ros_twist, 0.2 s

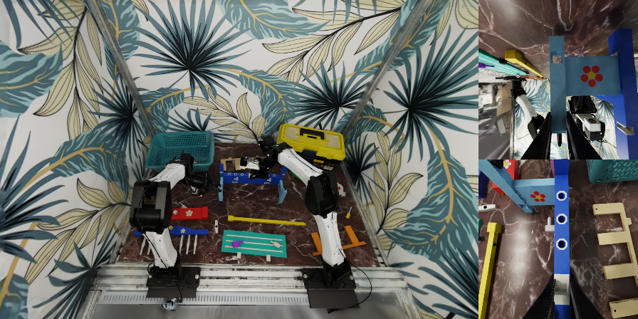R 427 -10 99, 2 51 -86, 100 -1 2, 18. L 337 147 127, 0 -86 -52, 100 -3 4, 20. Camera -114 68 893, 63 -1 -78, 0 -100 2

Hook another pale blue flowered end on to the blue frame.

right_twist: {linear: {x: 0.000, y: 0.000, z: 0.000}, angular: {x: 0.02, y: -0.01, z: 0.01}}
right_gripper: {position: 0.000}
left_twist: {linear: {x: 0.001, y: -0.003, z: -0.001}, angular: {x: 0.00, y: 0.00, z: 0.00}}
left_gripper: {position: 0.000}
